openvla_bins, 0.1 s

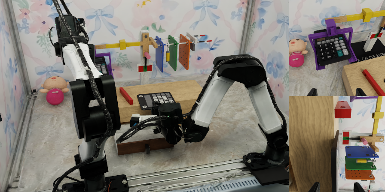R 40 49 1085, -29 -42 86, 0 -90 -44, 40. L -209 -140 1017, 4 -5 100, 100 2 -4, 43. Camera 701, 0 -87 -49

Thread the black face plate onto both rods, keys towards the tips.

128 127 131 128 128 127 83 128 128 128 128 128 128 122
